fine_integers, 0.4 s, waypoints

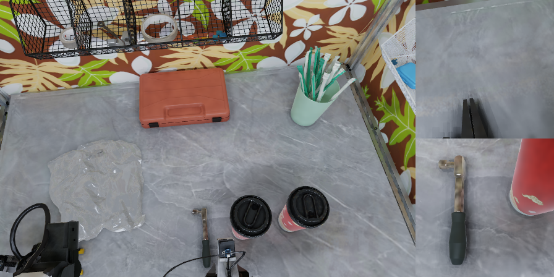R 169 -46 104, 62 -3 -79, -7 -100 -1, 39. L 238 418 13, 19 75 -64, 97 -24 0, 44. Camera 148 -7 799, 43 -6 -90, -13 -99 0
16886,-4614,10364,29580,-1042,10203,3907,23822,41841,1336,-19279,-15110,-9090,4446

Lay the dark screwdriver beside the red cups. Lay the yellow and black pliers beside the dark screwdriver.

17050,-4747,10673,29440,-1108,10572,4004,23459,41843,720,-19298,-15240,-9101,4567
